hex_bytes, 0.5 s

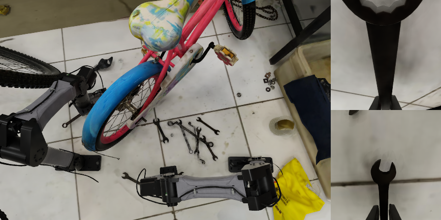R 29 836 -116, 2 100 0, -14 0 99, 14. L -354 834 177, -23 96 -17, 60 0 -80, 13. Camera 881, 1 98 21, 100 -1 0

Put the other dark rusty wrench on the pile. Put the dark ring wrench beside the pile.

622A5075D81B7E398FFFF8D085448975AA82680FFF
